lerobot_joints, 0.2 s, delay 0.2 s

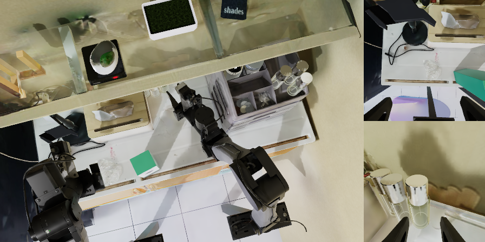R joints 18 113 49 53 -4 0, 491 -41 80, 91 38 -19, 38 -93 -3, 42. L joints 13 77 98 -85 5 10, 271 268 260, 45 2 -89, 3 -100 0, 92. Camera 161 15 1096, 21 -5 -98, -24 -97 0
{"right_j1.pos": 18.3, "right_j2.pos": 112.8, "right_j3.pos": 49.3, "right_j4.pos": 53.2, "right_j5.pos": -4.3, "right_j6.pos": 0.0, "right_grip.pos": 46, "left_j1.pos": 12.7, "left_j2.pos": 76.6, "left_j3.pos": 98.0, "left_j4.pos": -84.7, "left_j5.pos": 5.5, "left_j6.pos": 9.9, "left_grip.pos": 100}

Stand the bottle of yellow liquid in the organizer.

{"right_j1.pos": 18.6, "right_j2.pos": 113.5, "right_j3.pos": 50.6, "right_j4.pos": 54.3, "right_j5.pos": -5.4, "right_j6.pos": -1.2, "right_grip.pos": 46, "left_j1.pos": 12.7, "left_j2.pos": 76.6, "left_j3.pos": 98.0, "left_j4.pos": -84.7, "left_j5.pos": 5.5, "left_j6.pos": 9.9, "left_grip.pos": 100}
